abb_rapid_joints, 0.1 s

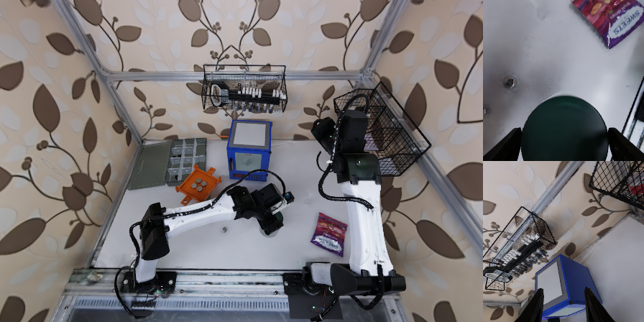R joints 0 76 102 -47 1 47, 378 -306 440, 93 0 -36, -27 -68 -68, 40. L joints -68 116 105 -51 -1 -1, 198 -162 153, 19 -44 -88, -91 -40 1, 85. Camera -127 -61 895, 63 2 -78, 1 -100 -2
T_ROB_R: MoveAbsJ [0.5,76.5,102.1,-46.8,0.8,46.6], vmax, fine, tool0;
T_ROB_R: g_MoveTo 39.9;
T_ROB_L: MoveAbsJ [-68.0,115.9,105.5,-51.1,-0.6,-1.5], vmax, fine, tool0;
T_ROB_L: g_MoveTo 84.7;

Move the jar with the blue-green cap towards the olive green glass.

T_ROB_R: g_MoveTo 39.8;
T_ROB_L: MoveAbsJ [-66.7,110.6,104.5,-57.9,-2.5,-5.6], vmax, fine, tool0;
T_ROB_L: g_MoveTo 43.6;
